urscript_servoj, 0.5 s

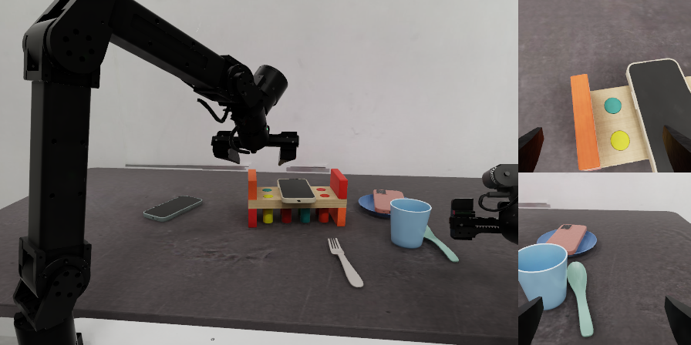R joints 0 0 1 -13 2 -1, 235 -309 119, 97 -4 -22, -4 -100 3, 88. L joints -38 100 76 -23 -25 -25, 416 84 153, 74 -3 -67, -3 -100 0, 87. Camera -355 3 346, 96 10 -27, 10 -99 0
servoj([0.0004, 0.0012, 0.0160, -0.2232, 0.0326, -0.0216]) # right
rq_move(0) # right
servoj([-0.6552, 1.7473, 1.3198, -0.4072, -0.4397, -0.4294]) # left
rq_move(2) # left

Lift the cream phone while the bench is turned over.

servoj([-0.8161, 1.9667, 1.5632, -0.5440, -0.6405, -0.6581]) # left
rq_move(1) # left
